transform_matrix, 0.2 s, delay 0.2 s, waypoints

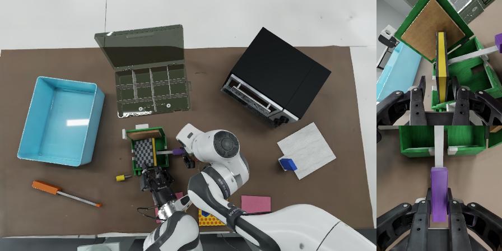R 474 28 40, -3 32 -95, 100 6 -2, 23. L 422 156 79, 81 46 -37, 6 -69 -72, 45. Camera 458 19 877, 14 -1 -99, -1 -100 1
right matrix: -0.050 0.998 -0.034 0.474 0.945 0.059 0.322 0.028 0.323 -0.016 -0.946 0.040; gripper: 0.023
left matrix: 0.584 0.063 0.809 0.422 -0.564 -0.686 0.460 0.156 0.584 -0.725 -0.365 0.079; gripper: 0.045

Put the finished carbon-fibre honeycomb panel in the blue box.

right matrix: -0.047 0.998 -0.034 0.474 0.943 0.056 0.329 0.028 0.331 -0.017 -0.944 0.040; gripper: 0.000
left matrix: 0.563 0.056 0.825 0.430 -0.566 -0.701 0.434 0.152 0.602 -0.711 -0.363 0.076
